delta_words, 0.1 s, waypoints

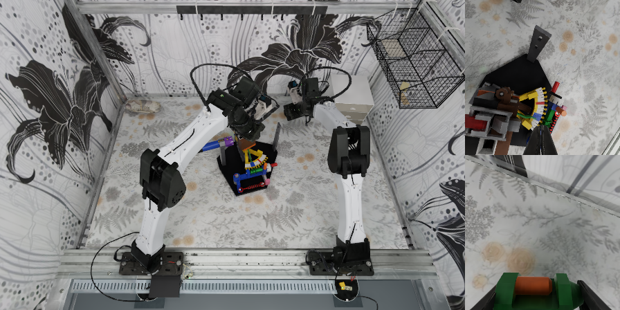R 260 850 740, -16 79 59, 94 -7 34, 70. L 75 694 494, 46 87 17, 67 -22 -71, 0. Camera 903, -1 86 52, 100 1 0

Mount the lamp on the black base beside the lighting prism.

R up 100 near 30 tipaway 16 ccw 9 tipright 11 close 40 L tipaway 0
